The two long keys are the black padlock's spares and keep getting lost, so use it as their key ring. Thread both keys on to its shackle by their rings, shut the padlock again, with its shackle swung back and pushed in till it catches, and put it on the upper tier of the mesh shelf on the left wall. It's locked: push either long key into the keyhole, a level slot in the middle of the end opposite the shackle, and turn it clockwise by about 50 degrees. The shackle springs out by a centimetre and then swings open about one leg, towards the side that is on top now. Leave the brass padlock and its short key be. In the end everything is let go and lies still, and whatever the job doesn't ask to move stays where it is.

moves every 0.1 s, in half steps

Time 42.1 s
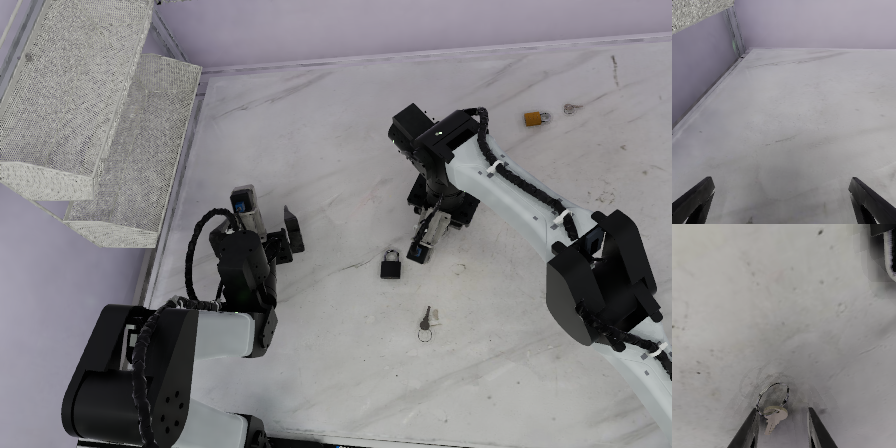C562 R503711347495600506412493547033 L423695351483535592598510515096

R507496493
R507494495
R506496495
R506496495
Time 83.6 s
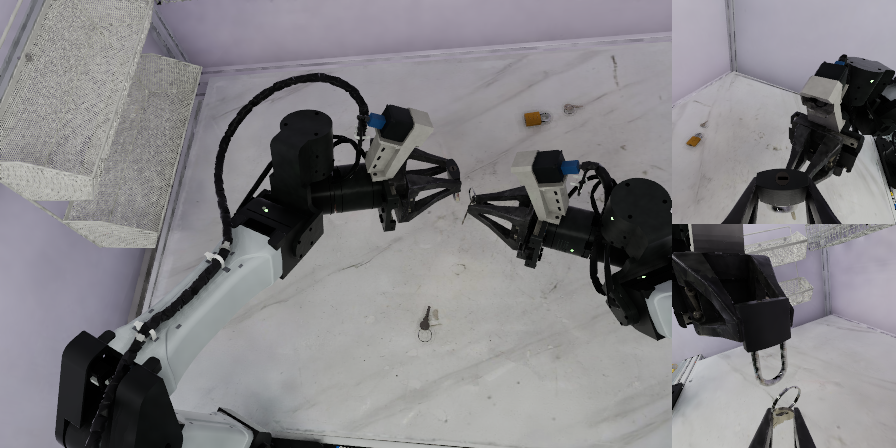C562 R508662327409504541541522589014 L506648332596522515519482404032

R498488486506502503490
R499486488506500503490
R499484492506500503490
R502490496
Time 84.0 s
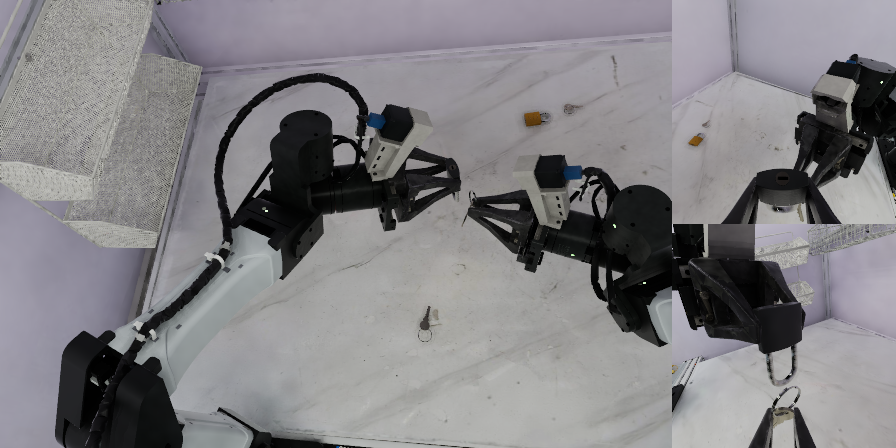C562 R508660326409502541541520589014 L506648333596522516520482404032

R500498498
hold
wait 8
R491500493498498500490 L499500494496504498490
R484498486498496500490 L501498490494508499490
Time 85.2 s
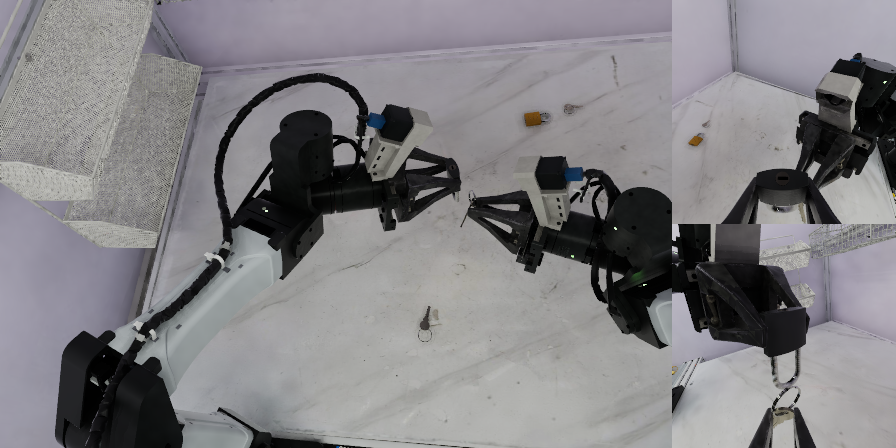C562 R508660326409501541541520589014 L506648333596522516520482404032

R478498480498494500490 L502496484494510497490
R479498478498492500490 L504494481496512496490
R480498480498492500490 L503494477496514496490
R480496480500492500490 L503492473495518494490
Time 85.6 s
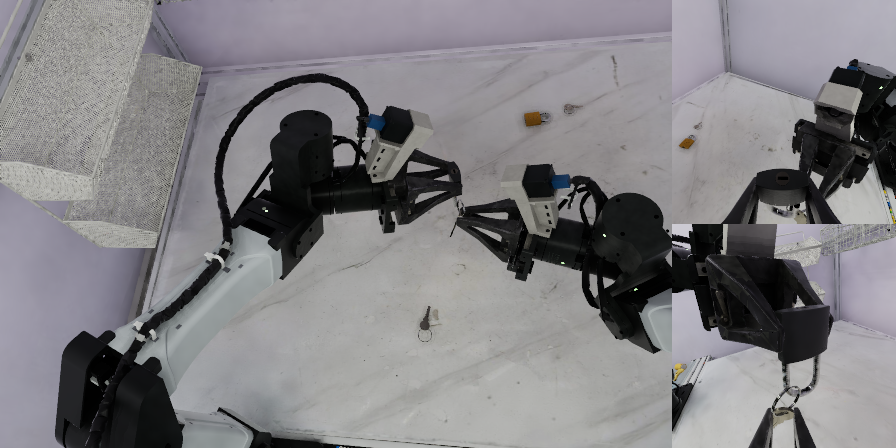C562 R504660322407501537536520591014 L506647331597521511515481403032

R480496480500492500490 L504490467495522494490
R482496480500492500490 L504488463493524493490
R488496485 L504488463493524493490
R493496489 L502488462493524493490
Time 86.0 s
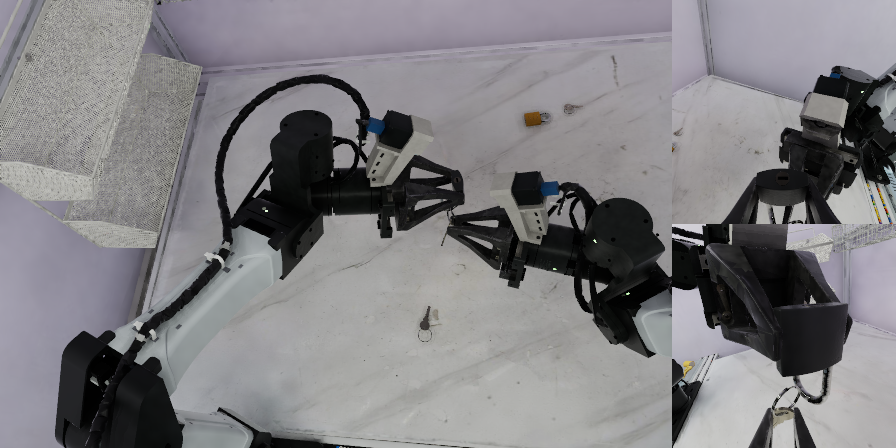C562 R501660320406501534533520592014 L507646326598518502506478403032

R497498492 L502488464493524493490
R500498496 L500488464495524493490
R504496500 L498488466495522493490
R504496502 L498488468495522494490
